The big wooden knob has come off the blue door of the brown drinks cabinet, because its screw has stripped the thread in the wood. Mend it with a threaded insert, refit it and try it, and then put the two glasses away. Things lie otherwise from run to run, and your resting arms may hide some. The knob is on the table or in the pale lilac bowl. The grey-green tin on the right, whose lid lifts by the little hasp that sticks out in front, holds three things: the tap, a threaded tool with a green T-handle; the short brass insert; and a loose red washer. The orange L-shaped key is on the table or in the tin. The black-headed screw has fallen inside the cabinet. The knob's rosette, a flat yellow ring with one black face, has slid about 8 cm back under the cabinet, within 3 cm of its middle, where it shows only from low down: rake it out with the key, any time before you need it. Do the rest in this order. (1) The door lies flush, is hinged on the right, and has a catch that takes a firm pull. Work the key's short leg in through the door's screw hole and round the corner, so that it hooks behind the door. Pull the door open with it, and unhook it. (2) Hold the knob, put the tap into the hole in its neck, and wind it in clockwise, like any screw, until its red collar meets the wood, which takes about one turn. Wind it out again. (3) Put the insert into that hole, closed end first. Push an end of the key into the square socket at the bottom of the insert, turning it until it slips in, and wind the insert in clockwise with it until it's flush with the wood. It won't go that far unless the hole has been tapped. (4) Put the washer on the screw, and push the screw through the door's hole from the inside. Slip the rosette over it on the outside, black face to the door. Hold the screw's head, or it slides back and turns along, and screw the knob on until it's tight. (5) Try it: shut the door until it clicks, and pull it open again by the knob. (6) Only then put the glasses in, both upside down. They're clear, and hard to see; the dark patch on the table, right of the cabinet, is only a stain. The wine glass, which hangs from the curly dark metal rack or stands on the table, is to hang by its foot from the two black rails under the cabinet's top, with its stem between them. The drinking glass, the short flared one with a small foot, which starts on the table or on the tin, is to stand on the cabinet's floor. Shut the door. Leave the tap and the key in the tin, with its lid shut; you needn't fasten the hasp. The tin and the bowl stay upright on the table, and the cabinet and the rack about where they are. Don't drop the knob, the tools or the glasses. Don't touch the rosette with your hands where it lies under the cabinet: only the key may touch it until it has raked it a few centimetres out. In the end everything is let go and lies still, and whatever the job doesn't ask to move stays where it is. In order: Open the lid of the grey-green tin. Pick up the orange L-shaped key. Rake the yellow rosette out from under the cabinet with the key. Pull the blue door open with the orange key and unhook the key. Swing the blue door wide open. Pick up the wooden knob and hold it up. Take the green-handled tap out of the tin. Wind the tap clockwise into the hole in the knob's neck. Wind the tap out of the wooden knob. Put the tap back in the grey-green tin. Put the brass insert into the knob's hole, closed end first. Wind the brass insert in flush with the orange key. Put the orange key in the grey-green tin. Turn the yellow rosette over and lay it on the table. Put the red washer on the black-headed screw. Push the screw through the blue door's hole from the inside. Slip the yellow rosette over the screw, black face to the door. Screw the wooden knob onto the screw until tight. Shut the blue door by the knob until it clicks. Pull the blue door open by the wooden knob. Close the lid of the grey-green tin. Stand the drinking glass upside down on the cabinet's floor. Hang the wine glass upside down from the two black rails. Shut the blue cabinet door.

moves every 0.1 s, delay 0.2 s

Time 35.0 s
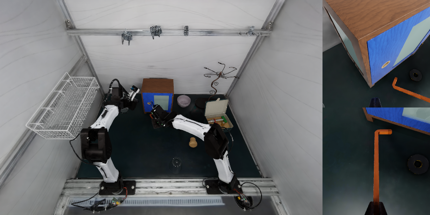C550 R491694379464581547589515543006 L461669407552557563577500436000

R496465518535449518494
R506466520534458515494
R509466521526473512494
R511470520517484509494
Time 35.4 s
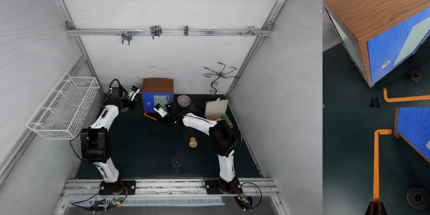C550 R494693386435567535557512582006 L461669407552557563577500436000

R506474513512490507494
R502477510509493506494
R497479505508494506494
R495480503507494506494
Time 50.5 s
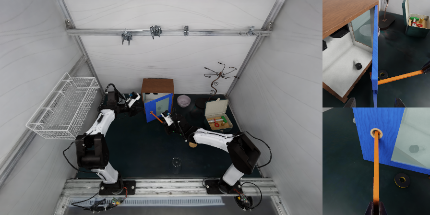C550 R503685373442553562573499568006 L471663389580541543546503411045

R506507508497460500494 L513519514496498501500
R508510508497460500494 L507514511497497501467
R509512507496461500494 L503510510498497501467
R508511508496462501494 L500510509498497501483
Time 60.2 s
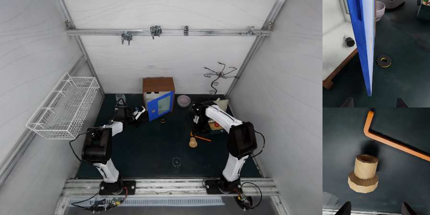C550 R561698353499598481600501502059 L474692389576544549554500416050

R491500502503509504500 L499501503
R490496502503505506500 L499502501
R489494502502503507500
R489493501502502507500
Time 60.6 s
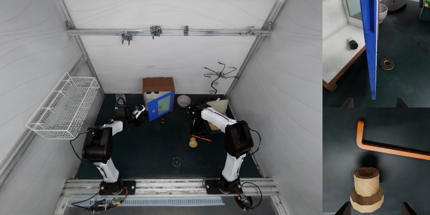C550 R560703354504599483599494488059 L474691390575543550555501416050

R489492501502502507500
R489492501502502507500
R489492501501501507500
R491492500501501506500
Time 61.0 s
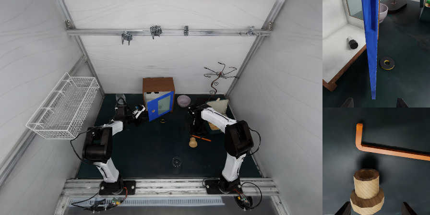C550 R559704354504599484599494487059 L474692391575543550555501416050

R493492501502500505500
R495493502502500503500
R497494502
R499497501
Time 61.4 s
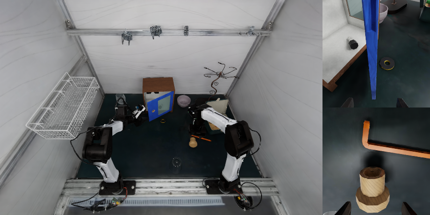C550 R557703354500599484599498486059 L474692391575543550555501416050

R500498501
R500498501
hold
hold
hold
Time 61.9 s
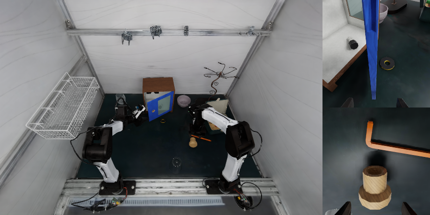C550 R557702354498599485599500486059 L474692391575543550555501416050

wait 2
L502492501509501491500
L503485502517503482500
L505488501518502479500
L505489501517501479500
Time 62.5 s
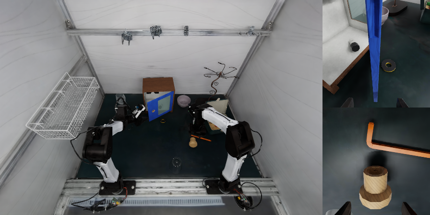C550 R557702355498599485599500486059 L474691392576538552555503417050

L509491505511500483500
L511493508506501485500
L515493510504501490500
L520492510504501494500
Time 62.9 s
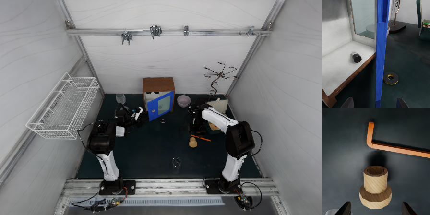C550 R557702354498599485599500486059 L475693394580519556557501418050

L521488508505502497500
L518490506504502499500
L510496503
L505501501
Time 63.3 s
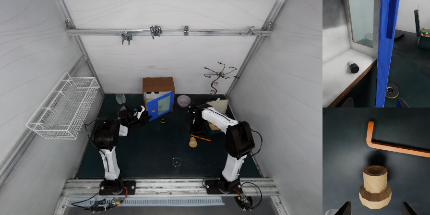C550 R557702354498599485599500486059 L480691397583512555555500417050

L502502499
L502502499
L502502499
L502502499
L501502499499500499460
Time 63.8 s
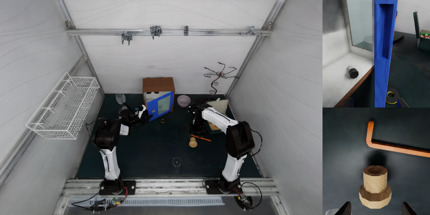C550 R557702354498599485599500486059 L482690398583511555555501417050

L500502499500500499460
L500502499500500500470
L500501499500500500490
L500501499500500500494
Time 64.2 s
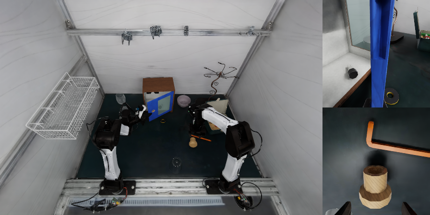C550 R557702354498599485599500486059 L482690397583511555555500416009

L499501499500499500494
L499501499500499500494
L495498494501500500494
L491496489
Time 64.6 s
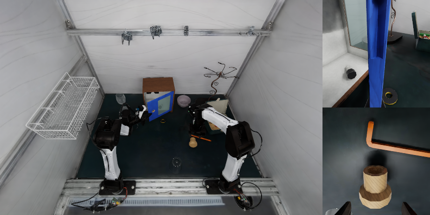C550 R557702354498599485599500486059 L483690397584510554554500416007

L489498488
L487501488500501501494
L485501490
L482502491499501501494
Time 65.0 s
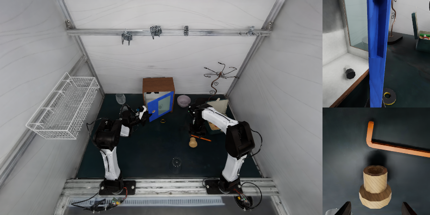C550 R557702354498599485599500486059 L483690396583510555555500417007

L482502492
L481502493
L482502493
L483501494
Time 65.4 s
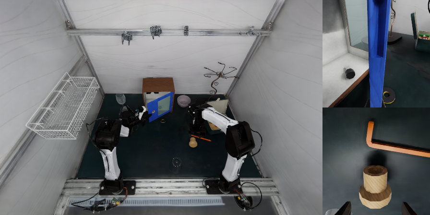C550 R557702354498599485599500486059 L483690395583510555555500416007

L484501494
L484501494
L484502494
L484502494
L484502494
L484502494
L484501494
L484501494
L484502494
L484501494
L484501494
L484501494
L484502494
L484501494
L484501494
L484501494
L484501494
R498515504501500501500 L490501498499499501494
R495529507503500501500 L496500502500499500494
R496538506 L498500501
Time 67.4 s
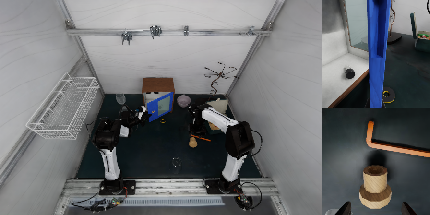C550 R557702354498599485599500486059 L482690395583510554555500416007

R498542503500501500500 L499500500500500500494
R500535501498501499500
R501529499497501499500
R502521498497501499500 L499500500500500500522
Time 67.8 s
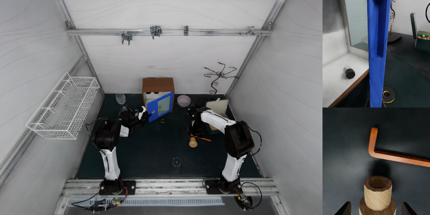C550 R556709355497599488599501487059 L482690395583510554555500416007

R502517497497501499500 L498500500500500500522
R502515497497501498500 L499500500500500500517
R503515496497501498500
R503515496497501498500
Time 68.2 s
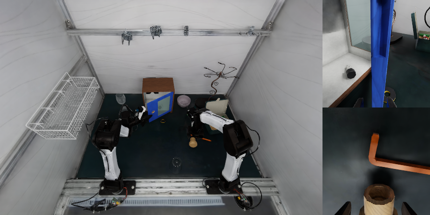C550 R556711356497599488599501487059 L482690395583510555555500417028

R502515496496501498500
R502512496497501498500
R501508498
R501502499 L500488498499501500500
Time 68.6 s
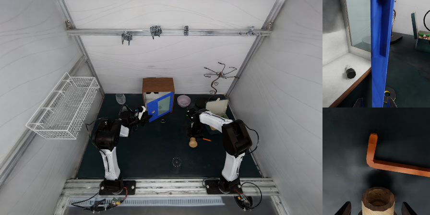C550 R556714355498599486599500486059 L482690395583510555555500417028

L500476497498501500500
R500499501500500500460 L500468497
R500500500500500500460 L500459498
R500500500500500500460 L500464500502501500500
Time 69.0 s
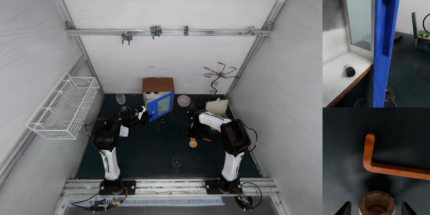C550 R556715355498599485599500486050 L482689395583511555555498417028

R500500500500500500464 L501472502
R500500500500500500464 L501482502
R500499500500500500464 L501485501
R501480499 L501485501
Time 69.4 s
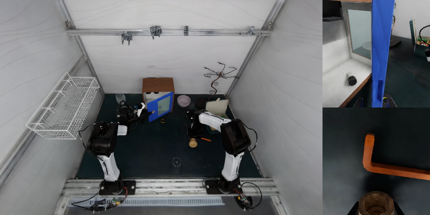C550 R556715355498599485599500486037 L482682395583511555555499417028

R502461497 L501484501503501500500
R502453497 L501483501504501500500
R502450497500500500490 L501483501504501500500
R502462496 L501484500504501500500
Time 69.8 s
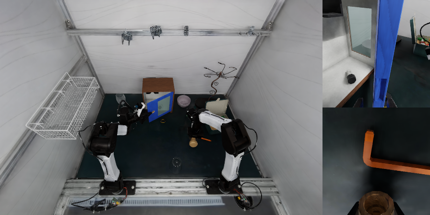C550 R556712355499599484599499486037 L482682395583512555555497417028

R502474496500500500490 L501489500503501500500
R502484496 L501496499
R502487497
R501487499 L500502500
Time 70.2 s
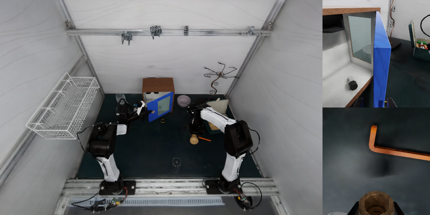C550 R556703355499599484599499486037 L482678395583510555555500416028

R501487500 L500502500
R501487500
R500487500
R500488501
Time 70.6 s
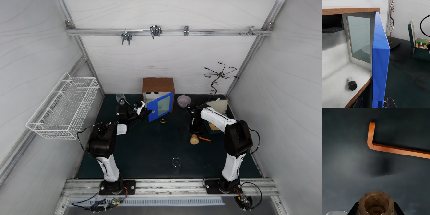C550 R556703355499599484599499486037 L482678395583510554554500416028

R500491501
R500496500
hold
hold
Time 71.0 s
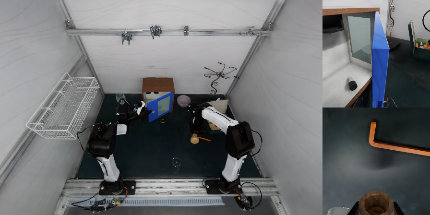C550 R556700355498599486599500486037 L482678395583510554554500416028

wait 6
L500505492495490502500
L500509484491480504500
L507503473490471506500
L517491469492468507500
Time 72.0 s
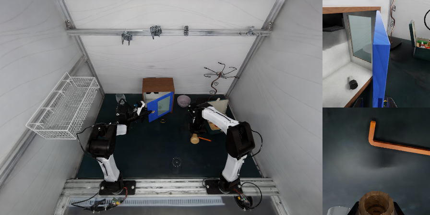C550 R556700355498599486599500486037 L482679394581512557558499418028

L526480475495466505500
L529476482495465504500
L534490487493465504500
L537501489492465504500
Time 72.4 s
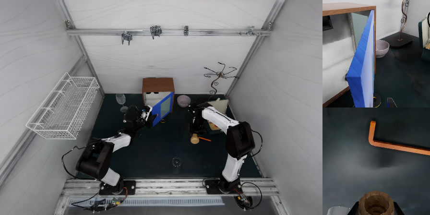C550 R556700355498599486599500486037 L492673383565518574575502434028

L544502491493467503500
L549504492494469503500
L544505496494474502500
L537506498495479501500
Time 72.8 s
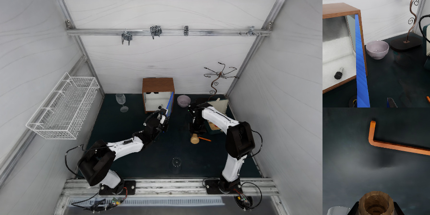C550 R556700355498599486599500486037 L512670376546525585588503452028

L524501499496485499500
L519495498498490497500
L509495497499494497500
L505497498499496497500
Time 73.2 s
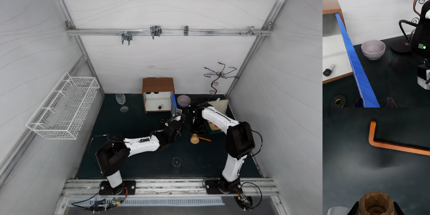C550 R556700355498599486599500486037 L527670374533528590594503465028

L501500498499497498500
L501501499499497499500
L498506497499497501532
L495510496498496502532
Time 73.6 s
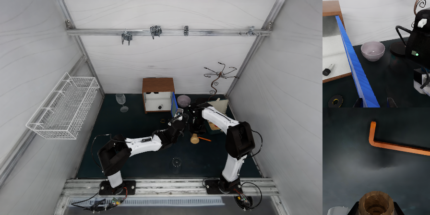C550 R556700355498599486599500486037 L529669374531527591595501467028

L490508487498496502516
L485505478498496503500
L485502471498498501500
L486494469498499499500
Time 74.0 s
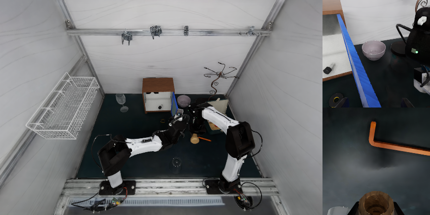C550 R556700355498599486599500486037 L529670372529529591595502469060

R493492497501508504490 L490492468495500490520
R486484493503517509490 L495496466491502484520
R480470492506531516490 L495501455483504475511
R476458492509541522490 L497503446476507467500
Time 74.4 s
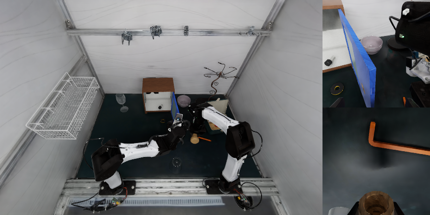C550 R556700355497599486598500482037 L527668362532530590594497467074

R474450493508546527490 L498500440469508460500
R473450493506548531490 L500498439465509456500
R477452491501544529490 L506493450463509456500
R482452489498540527490 L511490459462509457500
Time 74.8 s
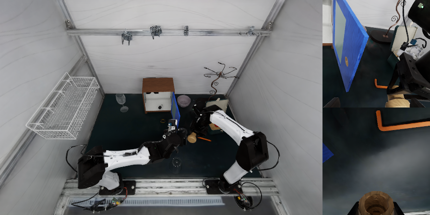C550 R550688351476597501584521450037 L527665347549534580585461464080

R485460494498528521490 L512497478470505470500
R488470497499518515490 L509508491478502482500
R491484500499510509490 L504512497486500492500
R493491503500506505490 L502511499492500496500
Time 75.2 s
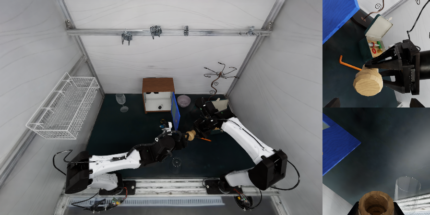C550 R546675347458589514555538426037 L530661336568533565559423478080

R495492504502503504490 L500508500495500498500
R495492504503501504490 L499506501497500500500
R495492504503500504490 L498506501
R495492504503500504490 L498506501
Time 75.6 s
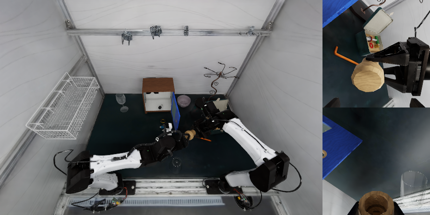C550 R546674346456589515549537421037 L531662335570535562555418484080

R496493503503500503490 L498506501
R497494502503500502490 L498506500
R498495501 L498506500
R499498501 L499505499
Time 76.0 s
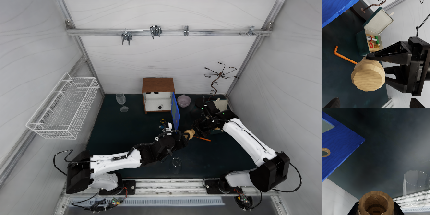C550 R545673347454587516547539421037 L531662335571535562554417485080

L499504500
L499502500
hold
hold
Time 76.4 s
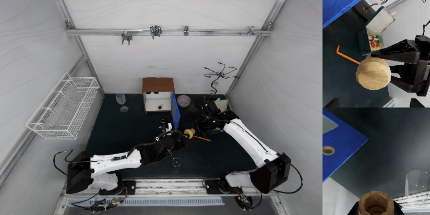C550 R544672347453587518547541422037 L531664335570536561555418485080

hold
hold
L508498506501501497500
L516498511502502496500
L517503514502502497500
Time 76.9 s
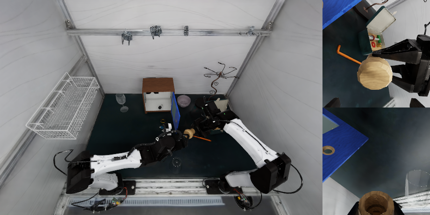C550 R544672347453587518547541422037 L531664335570537561556418485080

L515504514502501497500
L511494509503501496500
L508487505504501495500
L516485509504502494500
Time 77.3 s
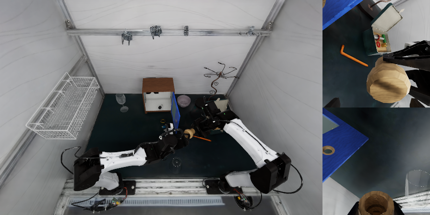C550 R544672347453587518547541422037 L533670339569539561557419487080

L524486516505502494500
L524491517504502496500
L519492514504501497500
L510491508503501498500
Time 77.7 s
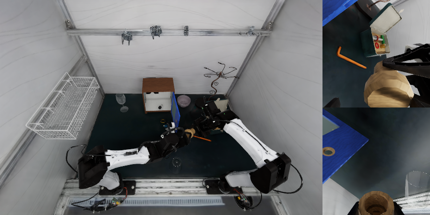C550 R545672347454587518547541422037 L537671342570538560556418487080

L507489505503501498500
L506488504503500498500
L506488503503500498500
L505488503503500498500
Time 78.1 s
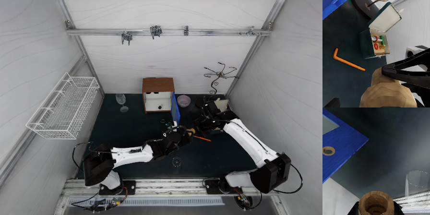C550 R544672347453587518547541422037 L539672344570538560555418487080

L505488503503500498500
L504489502503500498460
L503492502502500498460
L501496501502500499460
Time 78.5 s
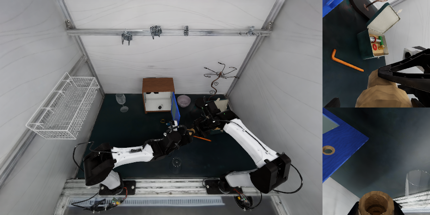C550 R544672347453587518547541422037 L540671344571536560555417486071

L499499501501499500460
L499499501501499500460
L499499501501499500460
R501500499499500500524 L499500501
